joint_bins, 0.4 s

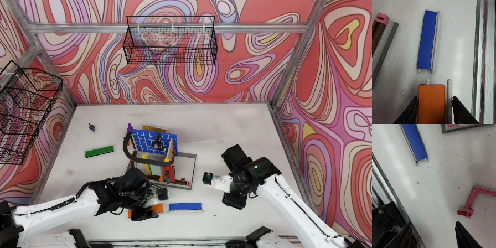R joints 27 61 53 -74 -4 -43, 154 -215 141, 11 14 -98, 94 -35 5, 53. L joints -50 72 35 -25 19 28, 134 54 68, 3 -55 -83, -99 -13 5, 43. Camera -120 -59 872, 64 -1 -77, -1 -100 0

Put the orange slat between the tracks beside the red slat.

128 128 128 128 128 128 162 143 119 138 114 136 85 0
